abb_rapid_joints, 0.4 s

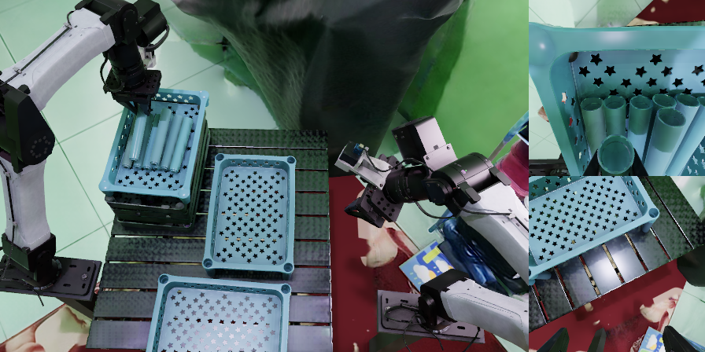R joints 34 57 53 -56 -19 -29, 172 -222 182, 21 52 -83, 92 -38 -1, 75. L joints -25 117 115 -93 3 -25, 332 236 168, -9 -1 -100, -1 -100 1, 20. Camera -223 -80 950, 48 4 -88, 10 -99 1
T_ROB_R: MoveAbsJ [33.6,57.4,52.5,-56.1,-18.5,-29.1], vmax, fine, tool0;
T_ROB_R: g_MoveTo 75.3;
T_ROB_L: MoveAbsJ [-24.9,117.3,115.3,-92.5,3.1,-24.6], vmax, fine, tool0;
T_ROB_L: g_MoveTo 20.4;

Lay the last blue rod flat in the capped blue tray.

T_ROB_L: MoveAbsJ [-24.9,116.9,115.3,-92.6,3.1,-24.6], vmax, fine, tool0;
T_ROB_L: g_MoveTo 0.0;
